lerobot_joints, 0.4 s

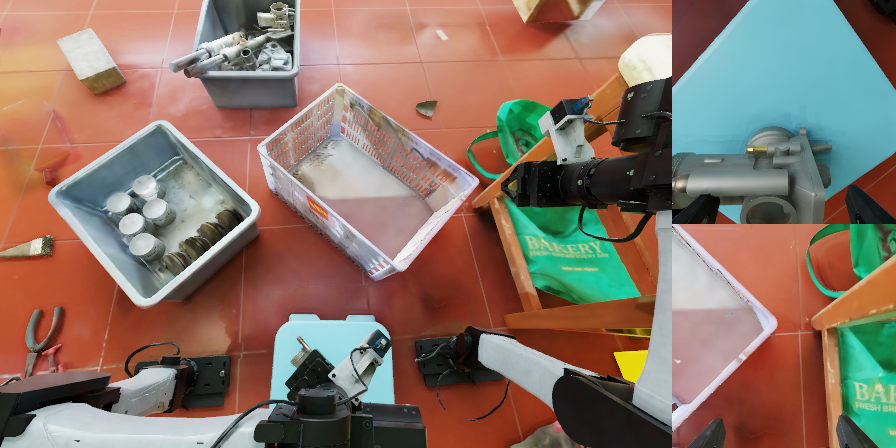R joints -13 76 97 -83 -5 -11, 273 -360 300, 46 -2 -89, -2 -100 1, 69. L joints -96 97 95 -83 -5 -49, -21 -13 190, 8 -11 -99, -73 -68 2, 80. Camera 57 0 709, 37 -6 -93, -7 -100 4
{"right_j1.pos": -13.2, "right_j2.pos": 76.3, "right_j3.pos": 96.5, "right_j4.pos": -83.3, "right_j5.pos": -4.8, "right_j6.pos": -11.2, "right_grip.pos": 73, "left_j1.pos": -96.3, "left_j2.pos": 97.0, "left_j3.pos": 95.1, "left_j4.pos": -82.6, "left_j5.pos": -5.1, "left_j6.pos": -49.4, "left_grip.pos": 85}

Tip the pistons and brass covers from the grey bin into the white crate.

{"right_j1.pos": -13.2, "right_j2.pos": 76.3, "right_j3.pos": 96.5, "right_j4.pos": -83.3, "right_j5.pos": -4.8, "right_j6.pos": -11.2, "right_grip.pos": 72, "left_j1.pos": -93.9, "left_j2.pos": 93.2, "left_j3.pos": 102.8, "left_j4.pos": -88.0, "left_j5.pos": -7.1, "left_j6.pos": -47.7, "left_grip.pos": 84}
